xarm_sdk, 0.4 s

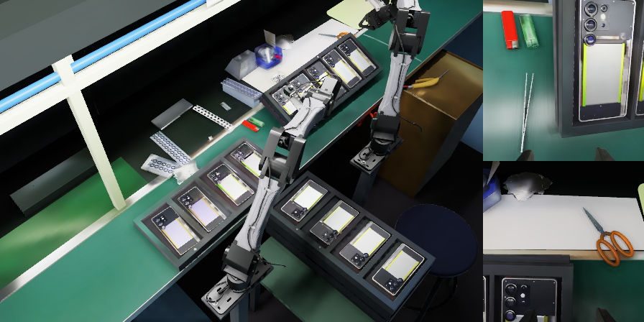R 364 -717 217, 73 1 -68, 1 -100 0, 44. L 243 -189 156, 58 -24 -78, -9 -97 23, 45. Camera -356 670 1236, 44 -43 -79, -70 -71 -1
right.set_servo_cartesian([363.5, -716.6, 216.5, 179.8, -47.1, 0.7])
right.set_gripper_position(405)
left.set_servo_cartesian([242.6, -188.9, 155.6, 163.9, -35.7, 4.2])
left.set_gripper_position(413)

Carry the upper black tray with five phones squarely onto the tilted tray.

right.set_servo_cartesian([362.9, -716.7, 215.2, 179.9, -46.8, 0.6])
right.set_gripper_position(418)
left.set_servo_cartesian([244.8, -191.0, 153.6, 163.8, -35.9, 4.5])
left.set_gripper_position(417)
